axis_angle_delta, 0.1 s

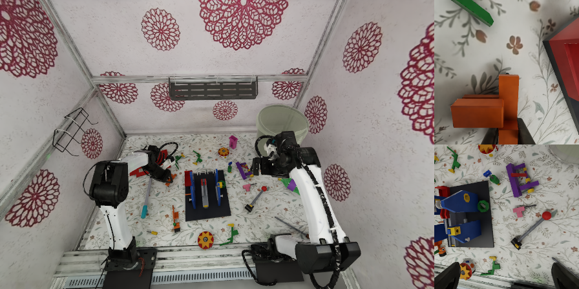R 257 -257 273, 37 24 -90, 0 -97 -25, 95. L 367 197 23, -3 -41 -91, -45 -81 38, 16. Camera -116 -46 884, 65 -3 -76, -4 -100 0

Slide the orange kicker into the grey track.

right rotation: 0.67 0.68 0.28 0.1
left position: 0.1 0.1 1.1; rotation: -0.12 -0.99 0.00 0.2; gripper: 0.0
